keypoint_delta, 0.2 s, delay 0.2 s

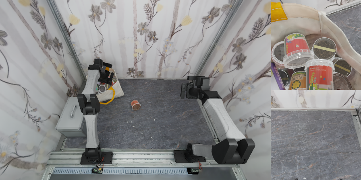R 373 649 495, 1 67 74, 100 -1 0, 74. L -231 723 673, 21 84 50, 93 -2 -36, 74. Camera 882, 1 77 64, 100 -2 0

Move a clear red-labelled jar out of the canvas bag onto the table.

R500500500500500500500500500 L507514510494505497494501498
